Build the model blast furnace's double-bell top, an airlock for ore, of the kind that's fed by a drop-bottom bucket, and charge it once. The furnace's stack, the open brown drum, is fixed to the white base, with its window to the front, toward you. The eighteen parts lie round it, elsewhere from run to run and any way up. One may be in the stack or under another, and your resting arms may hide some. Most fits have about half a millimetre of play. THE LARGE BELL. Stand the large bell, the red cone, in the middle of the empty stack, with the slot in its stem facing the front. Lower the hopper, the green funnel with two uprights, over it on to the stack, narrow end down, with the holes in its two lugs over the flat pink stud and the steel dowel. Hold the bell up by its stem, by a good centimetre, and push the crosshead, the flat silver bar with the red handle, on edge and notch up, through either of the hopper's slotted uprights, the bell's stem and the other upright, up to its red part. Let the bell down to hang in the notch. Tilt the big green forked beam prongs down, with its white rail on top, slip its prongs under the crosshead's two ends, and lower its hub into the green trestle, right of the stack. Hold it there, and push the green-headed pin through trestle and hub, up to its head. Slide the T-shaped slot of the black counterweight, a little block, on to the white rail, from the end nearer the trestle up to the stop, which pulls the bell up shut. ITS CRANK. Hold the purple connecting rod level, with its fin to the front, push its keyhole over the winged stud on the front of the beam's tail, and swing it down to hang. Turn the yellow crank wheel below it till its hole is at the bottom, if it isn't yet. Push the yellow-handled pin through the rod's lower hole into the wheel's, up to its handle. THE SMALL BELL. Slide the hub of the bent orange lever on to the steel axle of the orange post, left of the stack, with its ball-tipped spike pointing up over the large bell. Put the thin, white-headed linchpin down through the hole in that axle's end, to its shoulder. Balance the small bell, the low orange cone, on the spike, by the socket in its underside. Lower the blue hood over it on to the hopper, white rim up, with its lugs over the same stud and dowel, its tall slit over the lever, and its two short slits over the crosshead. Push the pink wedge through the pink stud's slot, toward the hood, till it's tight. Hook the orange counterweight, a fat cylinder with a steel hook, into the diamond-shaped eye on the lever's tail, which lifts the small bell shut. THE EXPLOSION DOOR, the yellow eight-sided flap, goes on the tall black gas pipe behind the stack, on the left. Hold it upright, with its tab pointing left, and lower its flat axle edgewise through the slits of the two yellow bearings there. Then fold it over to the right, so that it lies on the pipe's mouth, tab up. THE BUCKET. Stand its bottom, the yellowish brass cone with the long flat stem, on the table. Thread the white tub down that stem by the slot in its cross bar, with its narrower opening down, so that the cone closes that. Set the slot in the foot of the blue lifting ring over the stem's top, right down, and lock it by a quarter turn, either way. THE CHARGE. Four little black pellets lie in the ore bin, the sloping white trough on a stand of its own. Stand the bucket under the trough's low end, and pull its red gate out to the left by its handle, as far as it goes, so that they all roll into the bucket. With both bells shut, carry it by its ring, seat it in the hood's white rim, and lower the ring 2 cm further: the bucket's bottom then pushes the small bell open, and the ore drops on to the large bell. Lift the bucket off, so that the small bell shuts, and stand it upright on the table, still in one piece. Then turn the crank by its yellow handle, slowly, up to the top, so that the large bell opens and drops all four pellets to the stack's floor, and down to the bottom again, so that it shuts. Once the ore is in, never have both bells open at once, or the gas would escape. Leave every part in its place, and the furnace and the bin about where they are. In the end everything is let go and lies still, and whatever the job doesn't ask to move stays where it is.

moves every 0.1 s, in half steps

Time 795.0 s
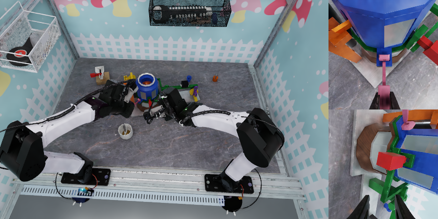C557 R498688375460562567474422557032 L463685375537577553582499443012

hold
L498500502
L500500502
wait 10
L502500500
hold
hold
hold
hold
hold
L500500498
hold
hold
hold
hold
hold
L502500498
hold
hold
hold
hold
hold
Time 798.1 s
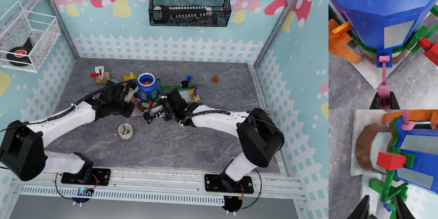C557 R498687375460562567474422557032 L463685375537576553582500443012

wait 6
L502500502
L504500506
L504500506
L504500506
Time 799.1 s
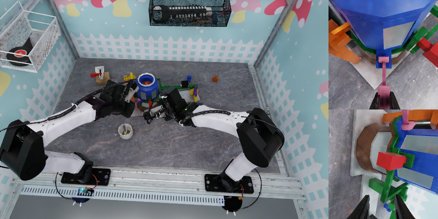C557 R498687375460562567474422557032 L463685375537577553583500444012

L502500504
L502500504
L502500504
L502500504
L502500504
L502500504
L502500504
hold
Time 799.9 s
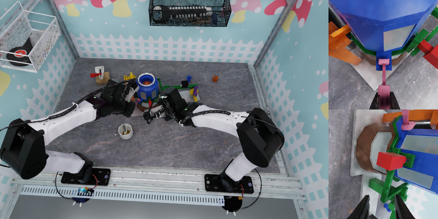C557 R498687375460562567474422557032 L464685376536576553583500444012

hold
hold
L502500504502500498507
L504500506
L505500510
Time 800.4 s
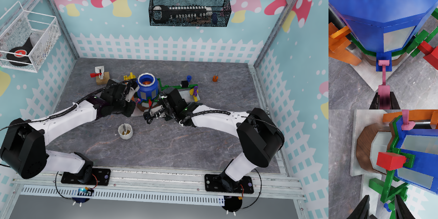C557 R498687375460562567474422557032 L464686376537576553583500444013

L505502512504500496500
L505502512506500496500
L505502512506500496500
L505504512506502494500
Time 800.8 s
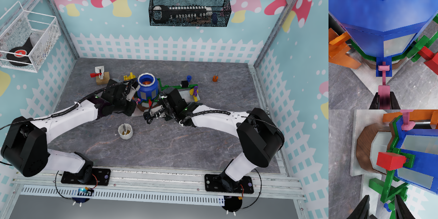C557 R498687375460562567474422557032 L465686378537575554583500444013

L505504514508502494500
L503504510506502494500
L504504508506502494500
L504502508506502494500
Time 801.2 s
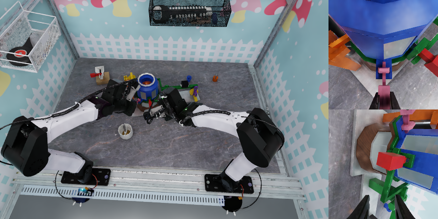C557 R498687375460562567474422557032 L465686378538574555583500444013

L504502506504502496500
L504502506504502496500
L504502506504502496500
L504502506504502496500
L504502506504502496500
L504502506504502496500
L504502506504502496500
L504502506504502496500
L502502506504502496500
L502502506
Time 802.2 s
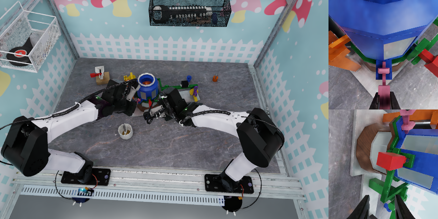C557 R498687375460562567474422557032 L465686379538574555582500443013

L502502502502500498500
L500500500500500500500
L498500500500500500514
L496500502500500500505
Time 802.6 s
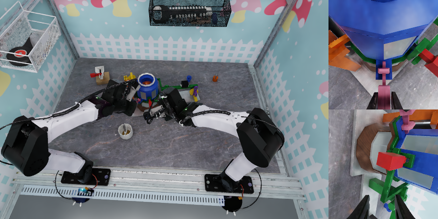C557 R498687375460562567474422557032 L465686379538574555582499443020

hold
L498496500502500500495
L498494500
L498496500
L496494502
L496496502
L496496502
L496494502
L496496502
L496494502
L498496500
L496496502
L496496502
L496496502
L498496500
L496496502
L496496502
L496496502
L496494502502498500495
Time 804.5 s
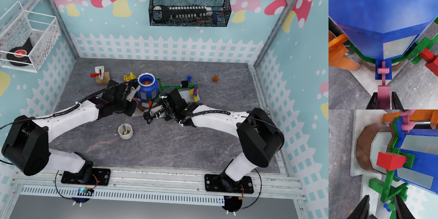C557 R498687375460562567474422557032 L465687378538574555582499443017

L496496502502498500495
L496496502502498500494
L496496502502498500495
L496496502502498500495
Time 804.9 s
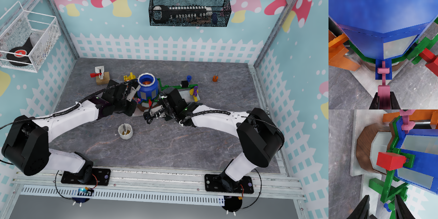C557 R498687375460562567474422557032 L465687378538574555582499443013

L496496502502498500495
L496496502502500500507
L496496502
L498496500
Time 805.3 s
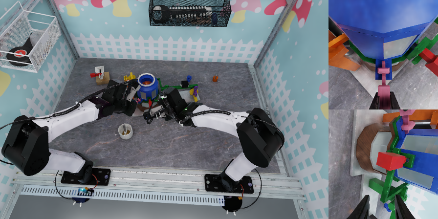C557 R498687375460562567474422557032 L465687379538574555582499443013

L500496500
L498496500
L498496500
L498496500
L498496500
L500496500
L500496500
L498496500
L498496500
L500496500
L500496502
L502496504
L502496504
L504496506
L504496508
L507496510
L507496510
L505496510
L505496510
L504496508
L504496508
L504496508
L504496508
L504496508
L504496508
L504496508
L504496508
L504496506
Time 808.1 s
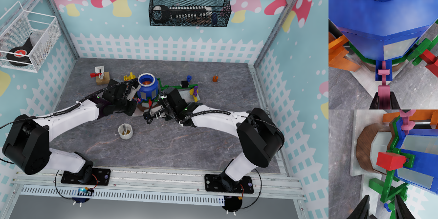C557 R498687375460562567474422557032 L466687379538575554582499443013

L504496506
L504496506
L504496506
L504496506
L504496506
L504496506
L502498504
L500500500500500500500
L500500500500500500528
L500500500500500500528
L500498500500500500517
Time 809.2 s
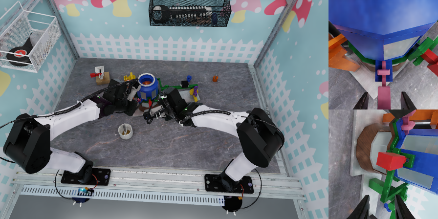C557 R498687375460562567474422557032 L466687379538575554582499443040

L498494498
L498494498
L498494498
L500494498
L500494498
L498494498
L498494500
L498494498
L500494498
L500494498
L498494498
L498494498
L500494498
L498494498
L498494498
L500494498
R526488505494512508500 L491476486
R555476509487522517500 L483456475
R552474505487522517500 L483456475
